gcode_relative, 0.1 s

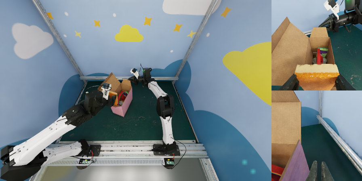R 544 -9 240, 28 93 -25, 96 -29 0, 7. L 297 102 326, 86 -29 -42, -34 -94 -4, 59. Camera -52 -56 800, 63 -2 -78, -1 -100 2

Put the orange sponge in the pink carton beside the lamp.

T2 G91 G1 X-0.6 Y0.3 Z-3.0 A0.1 B-0.1 C-0.1 S57.4
